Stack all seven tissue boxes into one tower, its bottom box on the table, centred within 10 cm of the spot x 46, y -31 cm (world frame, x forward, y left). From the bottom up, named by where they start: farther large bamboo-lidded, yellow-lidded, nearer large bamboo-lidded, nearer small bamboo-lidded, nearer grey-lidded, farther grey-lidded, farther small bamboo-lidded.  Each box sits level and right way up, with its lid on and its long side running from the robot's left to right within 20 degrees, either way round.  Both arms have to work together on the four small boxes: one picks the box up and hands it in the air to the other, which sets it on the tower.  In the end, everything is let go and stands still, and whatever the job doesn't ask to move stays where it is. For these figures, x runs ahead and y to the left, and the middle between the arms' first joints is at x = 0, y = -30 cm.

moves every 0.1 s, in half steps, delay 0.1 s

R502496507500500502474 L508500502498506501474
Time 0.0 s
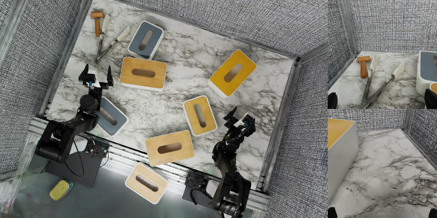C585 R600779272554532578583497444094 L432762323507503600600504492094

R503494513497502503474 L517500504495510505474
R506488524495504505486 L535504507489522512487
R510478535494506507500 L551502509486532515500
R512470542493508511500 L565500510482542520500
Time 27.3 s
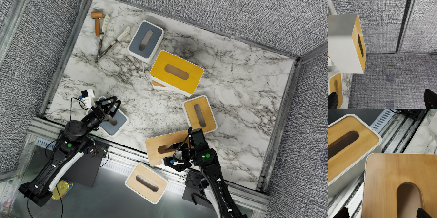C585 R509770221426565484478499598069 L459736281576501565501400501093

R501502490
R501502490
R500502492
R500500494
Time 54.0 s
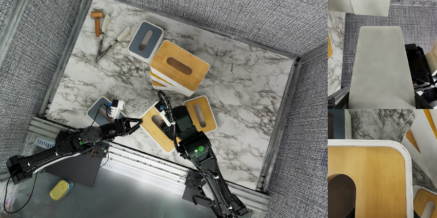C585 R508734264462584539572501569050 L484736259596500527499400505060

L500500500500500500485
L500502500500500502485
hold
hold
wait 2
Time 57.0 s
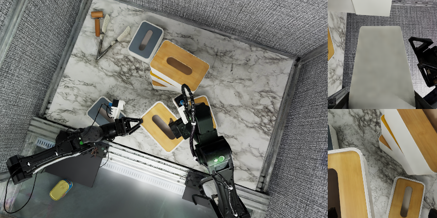C585 R523715267470581550585500552093 L484736259596501527500400505060

R565494529510530501500 L500504500
R568492532512532501500 L500504500
R569492536516534502500
R563492535514530503500
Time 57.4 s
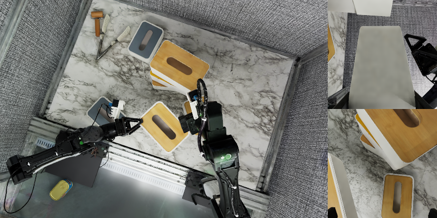C585 R533716271478581554592499539093 L484737259596502527501400505060

R569492538516532502500
R572492541516534502500
R563494535516530502500
R569496536516532502500 L500490506500496498490
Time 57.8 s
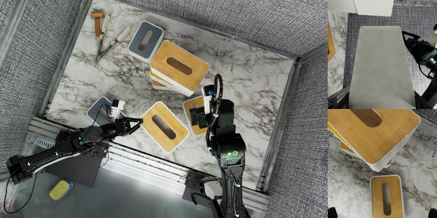C585 R543718276487579560597499523093 L484737259596502527501400505060

R573496539518534501500 L503480513502492499490
R567494536518532501500 L503476513502492499490
R570498540518534501500 L504456526504484499490
R572500543518536501500 L503434536507478498490
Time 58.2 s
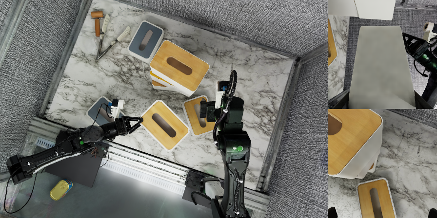C585 R554721281496577563600499507093 L484737261595504530502400506060

R568498540518534501500 L503428536507476496490
R566502541518532501500 L502416540510474494490
R565508543516532500500 L504416542510472494490
R569514546516534500500 L506410549510472494490
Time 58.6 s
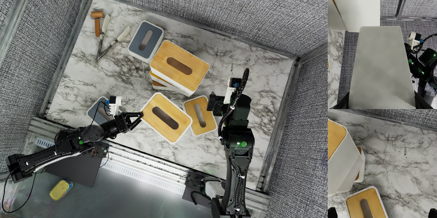C585 R563723285506574567600500491093 L485728266592502540500400504060

R567520546515532500500 L509408556510468494490
R563526545511530499500 L511410561510466494490
R558526539508526500500 L513414561508466494490
R551524534508522500500 L519432571505462495490
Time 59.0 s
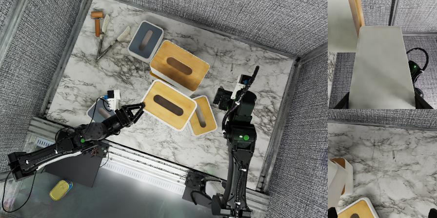C585 R572728290515572567597501476093 L488716274585499553498400501060

R543524525506518500500 L524446578505462495490
R534518519505514497500 L519460571503466495490
R523508516505510497500 L521470573503466495490
R517504515505508497500 L518468577504466493490
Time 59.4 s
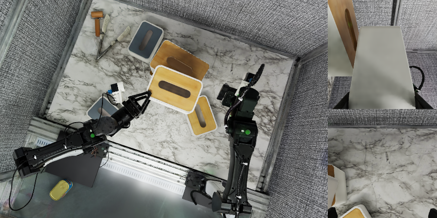C585 R577732292520572566595502469093 L493714284575502566501400501060

R514502512505506497500 L514464574507468489490
R514502510503504497500 L512468567507470489490
R512504509 L509470554507476489490
R513504507 L511470548507480489490
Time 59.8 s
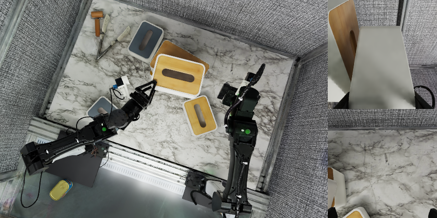C585 R577732293521571567595503468093 L497716294565504576503400502060

R511504507 L508470541506482491490
R507502504 L506470534506486491490
R503500503 L503470528506488491490
L504472526506490491490
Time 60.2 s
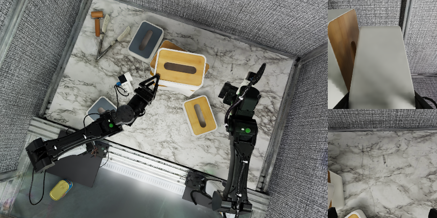C585 R578732294522571567594502466093 L500717299560504580503400502060

L504474524506490493490
L506476524504492493490
L506478524503492495490
L505476522504494493490
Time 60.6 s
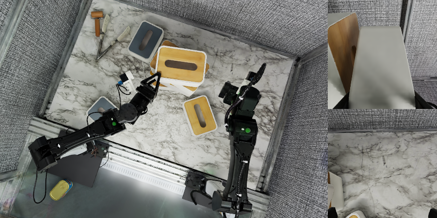C585 R579732294523570567594502466093 L501718301557504582503400503060

L502474517506494493490
L501472513506496493490
L499470510506496493490
L499472510506496493490
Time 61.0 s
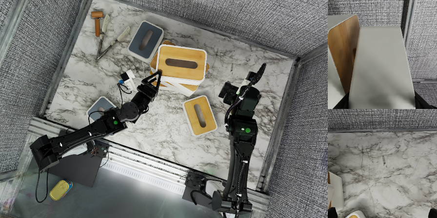C585 R579732294523571567594502466093 L501718303556504583503400503060

L499472510506496493490
L500474508504498493490
L499482506
L500492502
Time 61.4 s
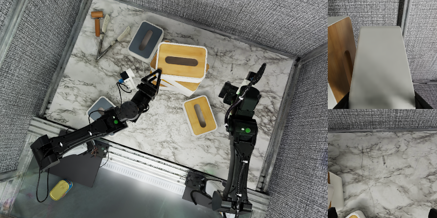C585 R579732294523571567594502466093 L501715304555501583500400501060

hold
L502506499
L502506499
L502506499
L502506499
L502506499
L500504498
L500504498
hold
L500504498
L499516498498500501490
L495526497494498499490
L493538496494498499490
L493544494492498498490
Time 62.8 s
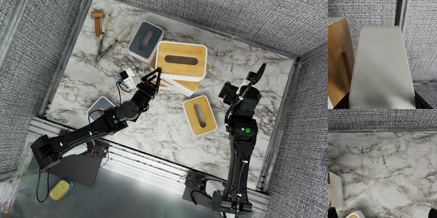C585 R579732294523571567594502466093 L501715304555501584500400501060

L493538494494500499490
L495526497495500495490
L497520497497500495490
L497520495
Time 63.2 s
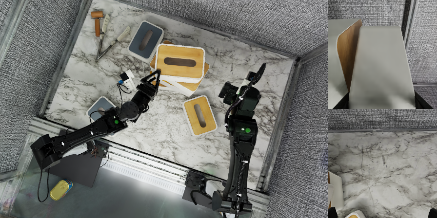C585 R579732294523571567594502466093 L500720304554504584501400503060

L499518496
L499522496
L499526496
L499524496
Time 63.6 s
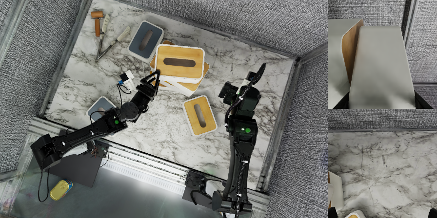C585 R579732294523571567594502466093 L500721304554502584499400503060

L500522498
L500522498498500500535
L501522496498500500535
L501526496497500503523
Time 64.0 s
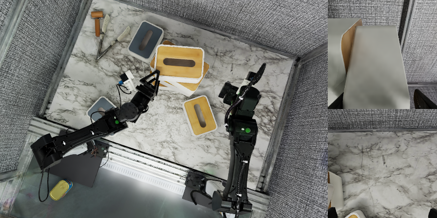C585 R579732294523571567594502466093 L500720304555499584495400502082

L500544498493500511500
L500544500493500513500
L500542500493500513500
L502534500493500511500
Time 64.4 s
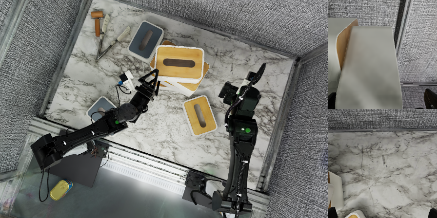C585 R579732294523571567594502466093 L499720304554498584493400501093

L502526500496500509500
L502520500496500507500
L502516500497500505500
L502508500
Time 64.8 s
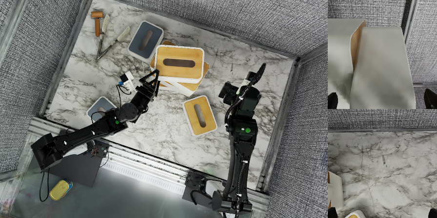C585 R579732294523571567594502466093 L499723304554501584497400503093

hold
hold
hold
L500496500
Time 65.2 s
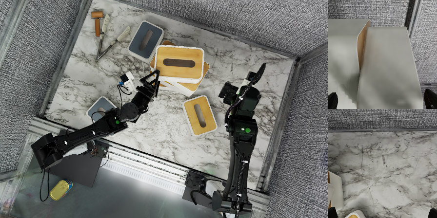C585 R579732294523571567594502466093 L500724304554503584498400504093

L500496500
L500496500
L500496500
L500496500
L500496500
L500496500
R500500500502502500500 L496490493
R500500502503504503500 L493482488
R500500502505506503500 L486482480
R500496506510506502500 L480482472
R500494508512510503500 L472480464
R502488509516512504500 L467488461
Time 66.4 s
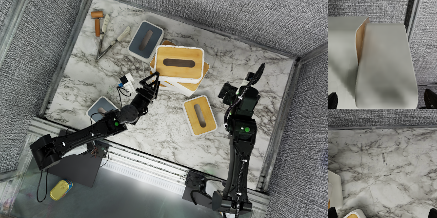C585 R579735294523572566594502465093 L499723301555503584498400504093

R503480511520514503500 L461496451503500505500
R505476512522516503500 L458502446504502509500
R503472511526518504500 L461508443509512521471
R503470511528520505500 L468514447514520533471
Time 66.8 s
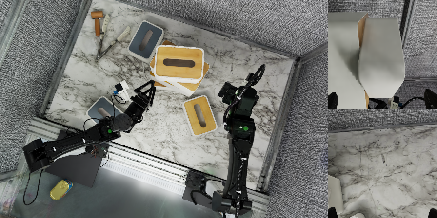C585 R580738295524571566592505461093 L494722293556502582499400504087

R499470510528520505500 L480520456519526540485
R499470512528518505500 L494528459519532546500
R499472512530518503500 L503532466521536547500
R499474510530518505500 L504532468521536547500
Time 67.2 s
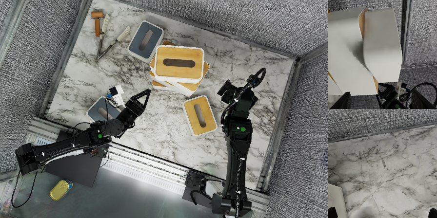C585 R580739295528567569588511454093 L491724287564505576513401496065

R499474510530520505500 L502532474522534545500
R499470510530520505500 L500530475522534543500
R499470510530520503500 L498530475522536543500
R500470508530518505500 L496532474523536541500
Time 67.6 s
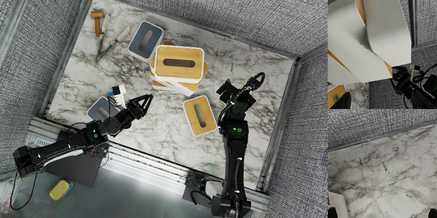C585 R580741296531562572584516449093 L491728284573512567531406484065

R502470509530518505500 L496532474523536541500
R502470507530518505500 L497532472523536539500
R500470506530520505500 L494532474523536539500
R500472506530520505500 L492528473524538537500
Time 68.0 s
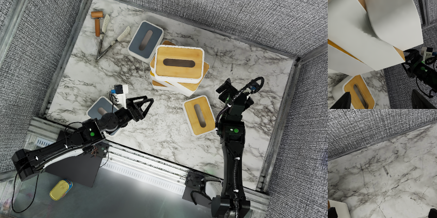C585 R580743297535558574580522444093 L491732281579521557544415470065

R500470506530520505500 L490526475524538535500
R503472505530518505500 L490522475525538533500
R501470502532518506500 L490518473525540531500
R501470502532518506500 L490516473525540531500
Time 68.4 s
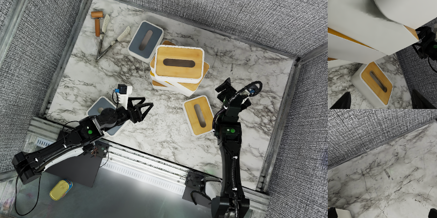C585 R580745297539554575575529441093 L489739279583532546553427456065

R499470504532518506500 L488510474526540529500
R501470504532518506500 L487506476526540527500
R501470502532518506500 L485510478527542525500
R502472500532518506500 L485514478526542527500
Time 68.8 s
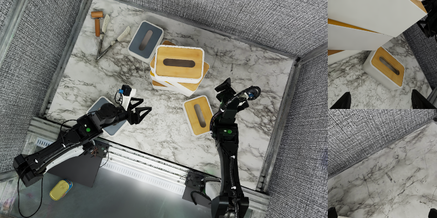C585 R580746297542549576570535438093 L487743277584542536555440441065

R500470500532518506500 L483518477526542527500
R500470500532518506500 L483518477524544527500
R502470499532518506500 L481520479525544525500
R502470499532518506500 L481522479525544525500
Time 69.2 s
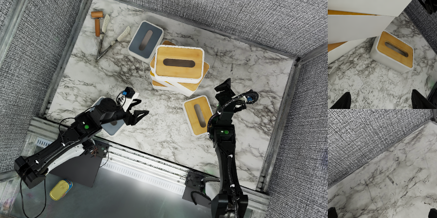C585 R580748297546544577565542437093 L484748275582551526551454427065

R503472497532518506500 L479522478525546525500
R500472498531518508500 L477522478523546522500
R501474496531518508500 L474520481523546522500
R501476496531518508500 L474522479521548522500
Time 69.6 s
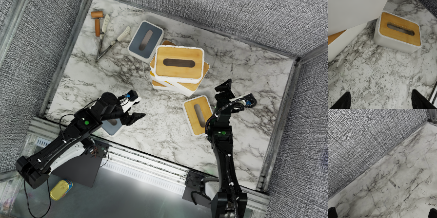C585 R580749296550539577560549437093 L481754274578560516542468415065

R501480494529518507500 L472522481522548520500
R501482494529518507500 L470524480522548520500
R501484494529518507500 L468524480520548519500
R500488494529518507500 L468522480520550519500
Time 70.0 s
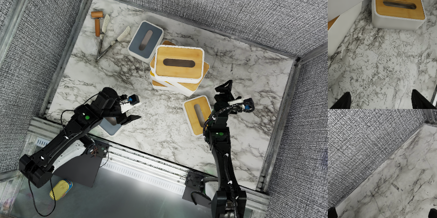C585 R580750295554534577554557438093 L476759273572569507527481406065

R500490494527518507500 L466522481518550517500
R501492496527516507500 L463522482518550517500
R501496494525516508500 L461522482516550517500
R501498494525516508500 L461520482515550516500
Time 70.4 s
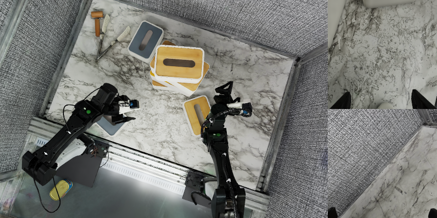C585 R581751294558528576548564440093 L471765272564577499509492401065

R500498494525516508500 L459520483513552516500
R500498492525516508500 L457520483513552516500
R501500490525516508500 L454522484513550516500
R501500490525516508500 L452522486512550517500
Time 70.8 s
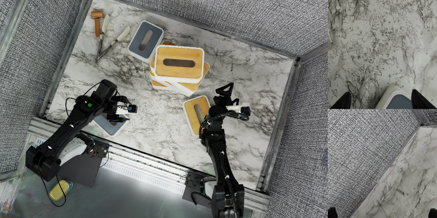C585 R581753293562524575543570443093 L465770272556583491487498401065

R499500489525516508500 L449522489512550517500
R499500489525516508500 L446520493510550517500
R499500489523514506500 L444520492510550519500
R499500489521514505500 L445520490508550518500
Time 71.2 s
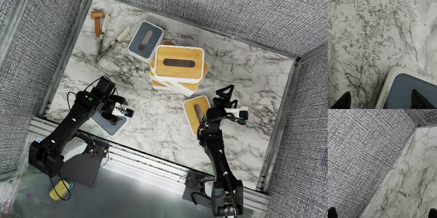C585 R581755291565520573537576446093 L458774272545588487466503406065

R498496491517510504500 L460512488503538513500
R498494493516510504500 L462510488501534511500
R498494493514508503500 L463506491499530510500
R498500493511508505500 L465506491499528510500
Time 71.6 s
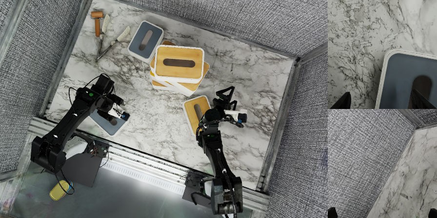C585 R581755290568517572534580450093 L453778273536592484449504414065

R497502495507506504500 L472502489496522507500
R497500495508506502500 L474500487497518505500
R495502495508504502500 L476500488495516505500
R495504495508504502500 L476502488494514507500
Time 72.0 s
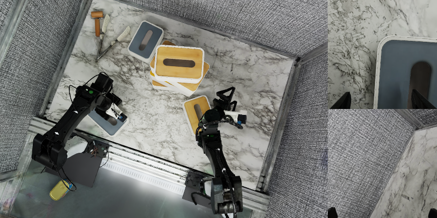C585 R581755290569516571532581451093 L450780274530594483441505420065

R495502495506504501500 L477502486492514506500
R495502497506504501500 L479500484492510506500
R495504497506504501500 L479498484491508504500
R495504497505504503500 L484496483491506504500
